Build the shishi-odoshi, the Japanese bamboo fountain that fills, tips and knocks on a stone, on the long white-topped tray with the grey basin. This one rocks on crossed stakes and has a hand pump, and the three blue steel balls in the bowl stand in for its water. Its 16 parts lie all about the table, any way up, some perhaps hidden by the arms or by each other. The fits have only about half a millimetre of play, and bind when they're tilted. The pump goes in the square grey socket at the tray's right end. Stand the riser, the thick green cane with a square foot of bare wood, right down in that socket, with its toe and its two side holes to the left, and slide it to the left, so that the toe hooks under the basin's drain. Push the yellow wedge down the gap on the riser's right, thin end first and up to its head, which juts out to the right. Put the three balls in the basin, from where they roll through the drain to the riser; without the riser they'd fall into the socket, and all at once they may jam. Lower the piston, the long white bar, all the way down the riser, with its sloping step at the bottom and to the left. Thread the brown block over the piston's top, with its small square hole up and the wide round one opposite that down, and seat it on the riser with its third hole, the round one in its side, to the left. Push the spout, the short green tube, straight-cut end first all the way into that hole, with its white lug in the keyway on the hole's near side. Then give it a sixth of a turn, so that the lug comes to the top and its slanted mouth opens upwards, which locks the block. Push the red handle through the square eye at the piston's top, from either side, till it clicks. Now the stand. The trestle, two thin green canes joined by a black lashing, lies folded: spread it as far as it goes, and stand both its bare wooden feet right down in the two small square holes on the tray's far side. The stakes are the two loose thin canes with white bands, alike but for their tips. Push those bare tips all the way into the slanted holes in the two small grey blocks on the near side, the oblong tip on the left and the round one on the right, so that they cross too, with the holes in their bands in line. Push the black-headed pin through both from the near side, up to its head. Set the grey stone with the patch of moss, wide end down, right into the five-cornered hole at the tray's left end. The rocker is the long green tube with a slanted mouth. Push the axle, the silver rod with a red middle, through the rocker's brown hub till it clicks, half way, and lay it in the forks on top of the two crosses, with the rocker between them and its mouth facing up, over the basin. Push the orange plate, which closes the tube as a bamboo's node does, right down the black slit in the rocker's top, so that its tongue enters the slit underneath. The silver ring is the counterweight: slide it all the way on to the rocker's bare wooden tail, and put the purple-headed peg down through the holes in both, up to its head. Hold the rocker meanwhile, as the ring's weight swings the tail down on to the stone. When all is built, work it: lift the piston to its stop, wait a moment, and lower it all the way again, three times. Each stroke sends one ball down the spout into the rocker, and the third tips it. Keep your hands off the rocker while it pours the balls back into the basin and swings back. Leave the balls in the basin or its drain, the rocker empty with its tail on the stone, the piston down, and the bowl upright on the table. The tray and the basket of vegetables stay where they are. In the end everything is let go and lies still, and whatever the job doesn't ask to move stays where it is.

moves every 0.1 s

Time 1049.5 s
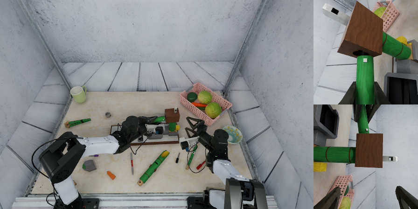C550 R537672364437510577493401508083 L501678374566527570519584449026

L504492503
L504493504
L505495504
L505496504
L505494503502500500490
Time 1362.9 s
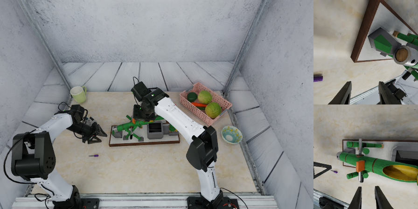C550 R477671367462589527593536511020 L426701358557582504575446539043

L494499494513527514500
L494499494513527514500
L495498497509520510500
L497497499506514507500
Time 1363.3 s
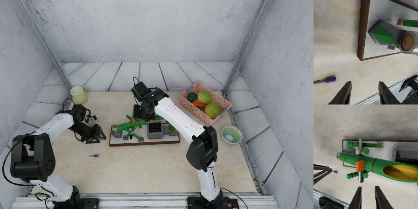C550 R477671367462589527593536511020 L425701356549587501586451518043

L499497501504508504500
L500496503503506502500
L501496503502504501500
L501496503502504501500
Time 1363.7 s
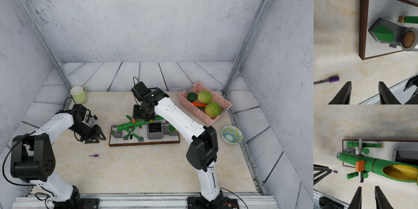C550 R477671367462589527593536511020 L425701356547588500588453512043

L501497503501502501500
L501499501
hold
hold
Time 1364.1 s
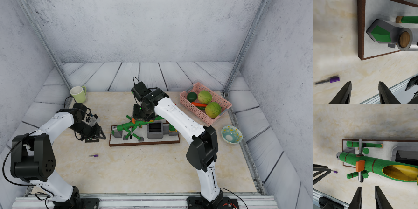C550 R477671367462589527593536511020 L425700356546589501588454510043

hold
hold
L499501498503507503500
L497502496505515507500
L496503494507521509500
